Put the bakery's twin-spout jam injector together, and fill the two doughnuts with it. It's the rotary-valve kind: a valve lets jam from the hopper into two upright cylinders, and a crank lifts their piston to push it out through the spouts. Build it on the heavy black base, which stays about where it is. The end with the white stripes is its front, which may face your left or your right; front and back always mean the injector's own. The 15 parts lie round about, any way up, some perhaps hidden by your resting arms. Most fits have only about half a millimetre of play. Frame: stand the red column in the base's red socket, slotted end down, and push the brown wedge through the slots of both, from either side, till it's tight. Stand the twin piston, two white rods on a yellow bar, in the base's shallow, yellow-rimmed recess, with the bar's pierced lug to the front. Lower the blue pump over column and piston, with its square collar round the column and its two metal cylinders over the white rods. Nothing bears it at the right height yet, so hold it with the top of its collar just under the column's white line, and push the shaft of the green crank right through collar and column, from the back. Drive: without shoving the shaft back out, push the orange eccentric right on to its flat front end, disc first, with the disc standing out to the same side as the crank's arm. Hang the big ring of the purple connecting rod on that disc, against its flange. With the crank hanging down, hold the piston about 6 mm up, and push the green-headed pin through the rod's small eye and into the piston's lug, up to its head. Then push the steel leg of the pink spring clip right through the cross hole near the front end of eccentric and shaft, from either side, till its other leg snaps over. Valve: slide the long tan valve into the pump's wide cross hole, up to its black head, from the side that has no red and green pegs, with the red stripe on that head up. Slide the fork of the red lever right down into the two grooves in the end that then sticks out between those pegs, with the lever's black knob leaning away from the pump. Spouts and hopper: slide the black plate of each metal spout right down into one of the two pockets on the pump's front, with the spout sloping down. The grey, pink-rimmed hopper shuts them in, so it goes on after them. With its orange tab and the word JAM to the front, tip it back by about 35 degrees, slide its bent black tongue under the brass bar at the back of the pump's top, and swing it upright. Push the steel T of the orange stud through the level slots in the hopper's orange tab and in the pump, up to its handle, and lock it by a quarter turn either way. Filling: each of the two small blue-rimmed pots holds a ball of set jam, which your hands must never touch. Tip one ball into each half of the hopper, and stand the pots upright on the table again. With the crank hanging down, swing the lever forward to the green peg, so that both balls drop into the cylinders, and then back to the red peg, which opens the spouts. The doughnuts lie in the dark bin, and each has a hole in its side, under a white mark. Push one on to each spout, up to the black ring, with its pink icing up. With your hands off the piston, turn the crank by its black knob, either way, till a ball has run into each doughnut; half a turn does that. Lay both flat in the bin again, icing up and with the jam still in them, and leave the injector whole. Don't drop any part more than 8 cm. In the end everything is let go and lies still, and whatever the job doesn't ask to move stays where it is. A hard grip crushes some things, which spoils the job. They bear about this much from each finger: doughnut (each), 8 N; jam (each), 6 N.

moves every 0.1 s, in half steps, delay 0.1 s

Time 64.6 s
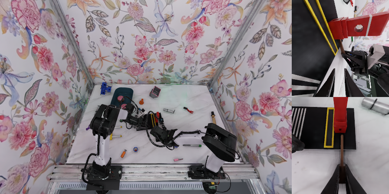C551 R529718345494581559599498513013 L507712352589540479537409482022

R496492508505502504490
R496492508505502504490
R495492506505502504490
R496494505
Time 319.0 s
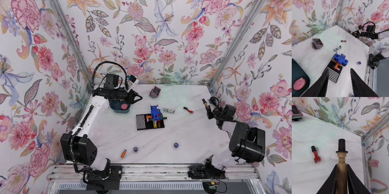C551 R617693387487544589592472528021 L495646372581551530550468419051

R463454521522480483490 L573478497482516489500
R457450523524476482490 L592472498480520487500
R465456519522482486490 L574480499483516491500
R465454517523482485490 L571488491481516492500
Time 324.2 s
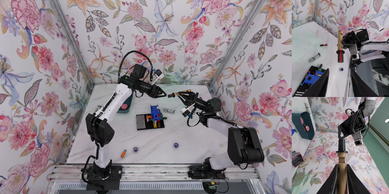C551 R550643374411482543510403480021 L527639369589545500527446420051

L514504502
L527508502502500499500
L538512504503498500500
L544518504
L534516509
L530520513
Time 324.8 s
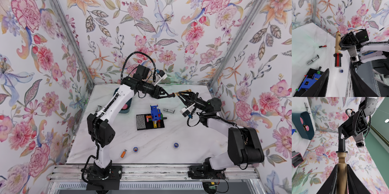C551 R550643374411482543510403480021 L532639367590544500526448419051

L528526517
L529532515
L529534515
L528540517495496504500
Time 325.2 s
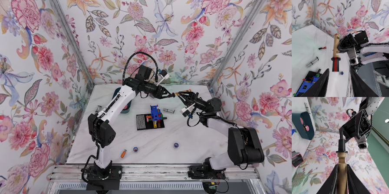C551 R550643374411482543510403480021 L535638367590544501526449418051

L529542518495496504500
L529544518494496505500
L525536516494498502500
L521534517492498503500
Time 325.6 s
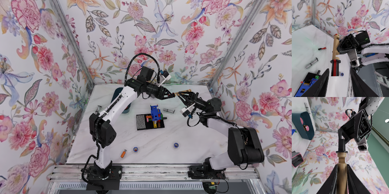C551 R550643374411482543510403480021 L537639367590543502526449418051

L515534516494496505500
L512534516494498505500
L512532516494498505500
L514530515494498505500
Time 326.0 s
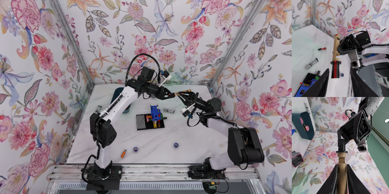C551 R550643374411482543510403480021 L538640368590544502527449418051

L511526512495498504500
L508512507
L501494502
L500490500
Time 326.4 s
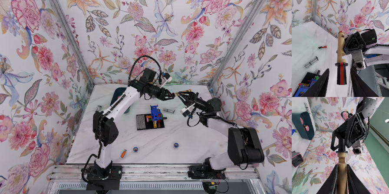C551 R550643374411482543510403480021 L539645369589546501528447420051

L500492500
L499492498
L499494498
L499494498
L499494498
L499494498
L499494498
L499494498
L496494498500500500460
L494492499500500500460
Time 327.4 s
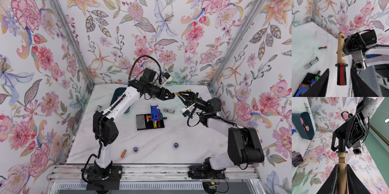C551 R550643374411482543510403480021 L539644370589545502528447420034

L494492499500500500467
L494496502500498500483
L494498502500498500483
L496498501500498500483
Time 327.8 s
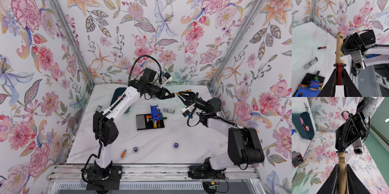C551 R550643374411482543510402480021 L540644369589545501528447420018

L496498501
L496498501
L496498501
L496498501
L496498501
L497498500
hold
L497498500
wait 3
R504502502500502500514
R505500504500502500512
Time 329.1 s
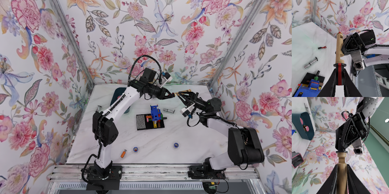C551 R550643374411482543510403480022 L539644369589545501528447420018

R513502497500502500511
R521502494
R533504490 L505504496
R537502486 L505504496
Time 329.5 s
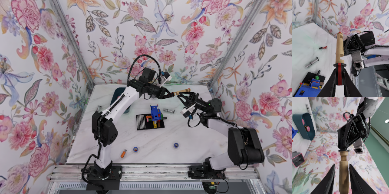C551 R552645373411483543509402480033 L538643369589545503529448420018

R531496484 L505504496
R525496483 L503504498
R522494486 L503504498
R522494489 L503504498
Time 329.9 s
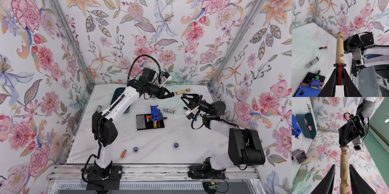C551 R557645370411483543509403480033 L538643369589545503529448420018

R520496490 L503504498
R518496491 L502504499
R518498491 L503504500
R518496494 L503504500
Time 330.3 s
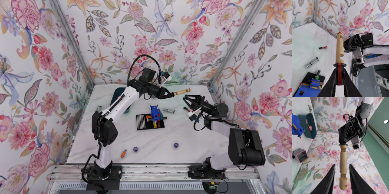C551 R560646369411483542509403479033 L539643369589545502529447420018

R512496496 L503504500
R507496500 L501504502
R504496502 L501504502
R505498504495502504500 L501504502
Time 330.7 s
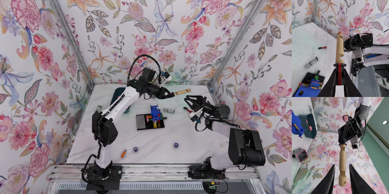C551 R561645368411482542509403478033 L539643369589545502528447420018

R505498504494502502500 L501504502
R505498506494502502500 L501504502
R505498506495502504500 L501504502
R504498505 L501504502
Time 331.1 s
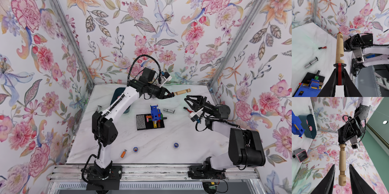C551 R561645368411482542509403479033 L539643369589545502528447420018

R504498505 L500504503
R502498503 L500504503
R501498504 L501504502
L501504502
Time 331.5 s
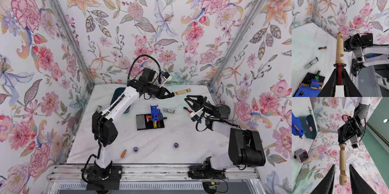C551 R561645368411482542510402481033 L539643369589545502528447420018

L501504502
L501504502
hold
hold
hold
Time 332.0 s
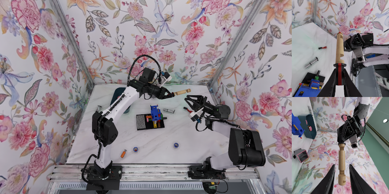C551 R561645368411482543510403480033 L539643369589545502528447420018

hold
hold
hold
hold
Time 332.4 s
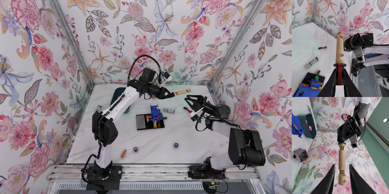C551 R561645368412482543511402480033 L539643369589545502528447420018

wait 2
R497518492486498501500 L486496488495488506490
R493536485470496503500 L475492477488476514490
R490552477455496507500 L462484456485464519490
R488562471446496506500 L452458434487458523490
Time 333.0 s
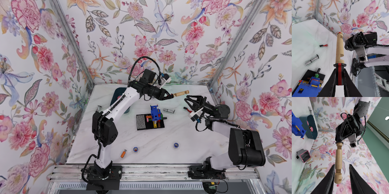C551 R561649368412485544512401489033 L537648368586551505537445426018

R487560473445498507500 L447440414491456522490
R486558475445498507500 L446438413495454524490
R488552481454498505500 L451460432496460521490
R491552484455498504500 L451476436495460524490
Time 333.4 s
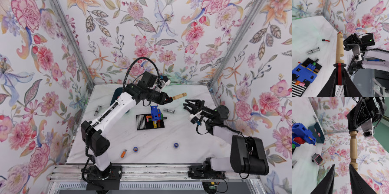C551 R560655365412492547515402512033 L533638354580558517552448433018

R491550484456498506500 L449488436497460525490
R487550480456498506500 L447484427499460526490
R486548478456498506500 L446476416505462524490
R486546478455498504500 L441470416511460522490
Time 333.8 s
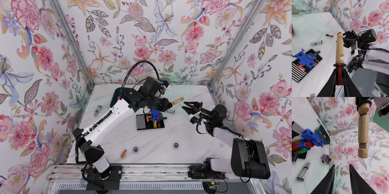C551 R559660364413499549517406529033 L531637342570566526566454440018

R487544480455498504500 L441474422513460520490
R485546481452500504500 L445492428515456523490
R485544481450500503500 L450508435518452527490
R487532483458498504500 L453512458515454523490
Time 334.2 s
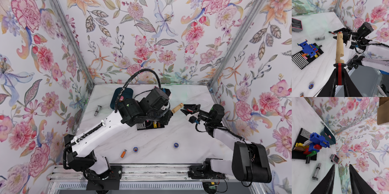C551 R558666363413508549519414548033 L529635326561570537575465444018

R485526484458498504500 L461530475517450522490
R485524484458498504500 L469544486519446521490
R484520482462498504500 L475544494519450518490
R485518481462498504500 L486558495518454517490
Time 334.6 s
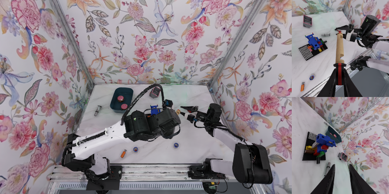C551 R557671363415518549521426564033 L530641317547573549585476454018

R485516481462498504500 L484562505521452514490
R484514482462498504500 L485564507523452513490
R483512481462496504500 L489566506526454511490
R481516479461496505500 L487566510526456508490
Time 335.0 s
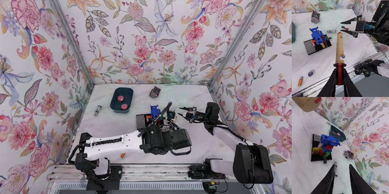C551 R556674363415525547522437575033 L532654313532574559593485467018

R481518479458496504500 L484566512528456507490
R480522477456498506500 L482564516530458503490
R480524477455498504500 L482564516531460501490
R480522477456498506500 L479564519533462500490
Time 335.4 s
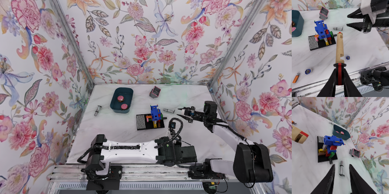C551 R554676362416533542523452584033 L532670312518571568598493482018

R479520479456498506500 L473560521534464499490
R479520479456496506500 L469558521534468499490
R479520476456496506500 L465558524536470501490
R479520476455498507500 L461554528536472501490
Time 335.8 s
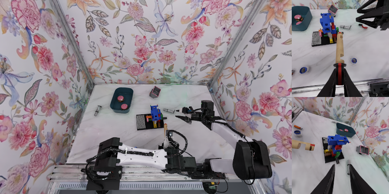C551 R552679361416540536524469592033 L530685313506565576600496496018

R477520473453498508500 L456554528537474499490
R478516474458498507500 L458538527534478502490
R475518474453498508500 L467512543530484500490
R474520472449498509500 L476490558527490499490
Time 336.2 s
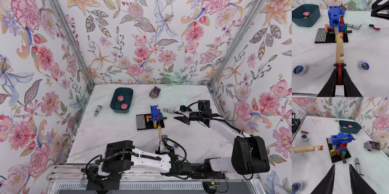C551 R549683359416546529526487596033 L526697315497559581600496507018

R469524469443498511500 L479476551523496500490
R469524466440498510500 L480468540520496503490
R468524464438500512500 L487462523519500505490
R468520464441500512500 L488458514519502505490
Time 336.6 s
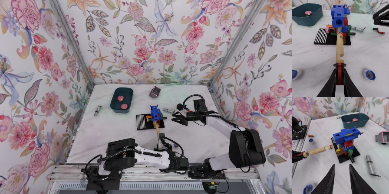C551 R546688357416551518528513595033 L525699320495557582599493511018

R473510468454498512500 L485458514518502507490
R474506469460498513500 L484460512518502507490
R475500471463498514500 L484462512516502508490
R474500469464498515500 L484468509513502507490
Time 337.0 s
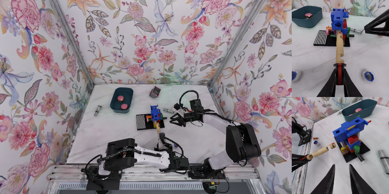C551 R544692356416554510531531590033 L525697321496554584599492510018

R477496473468496514500 L486480505509502508490
R477494473471496515500 L491492502505500506490
R477494473471496515500 L494500499
R477494473471496517500 L499504498
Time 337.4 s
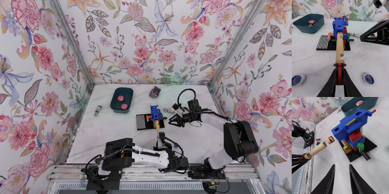C551 R542694354416554505533542585033 L523694322494550587600496509018

R477494473472496516500 L500504497
R480490477479494516500 L502504499
R481484479487494515500 L502504499
R484480482491494514500 L502504499
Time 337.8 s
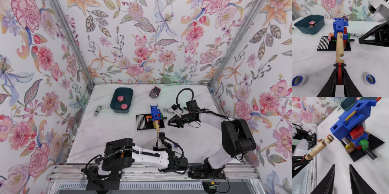C551 R541696353416554502533550580033 L523694322494549587600496509018

R485480481491494514500 L502504499
R485480481493492513500 L502504499
R485480481494492515500 L502504499
R488482484494494512500 L502504499
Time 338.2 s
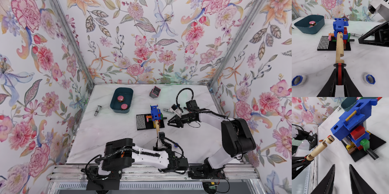C551 R540695352415552500532552579033 L523694322494549587600496509018

R492488489496496511500 L502504499
R494492492498496507500 L502504499
R498496494 L502504499
L502504499
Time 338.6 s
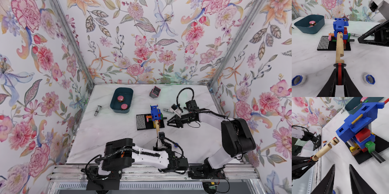C551 R539693351412548497527555579033 L523694322494549587599495509018

L502504499
L502504499
L502504499
L502504499
